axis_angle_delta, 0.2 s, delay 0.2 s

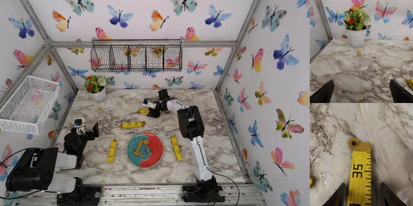R 506 -31 15, 21 66 -72, 96 -27 3, 55. L 345 320 116, 97 1 -23, 2 -100 4, 93. Camera -121 -63 884, 63 -1 -77, -1 -100 0

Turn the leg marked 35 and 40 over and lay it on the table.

right position: -0.5 0.1 0.3; rotation: 0.17 0.00 -0.99 3.1; gripper: 5.4
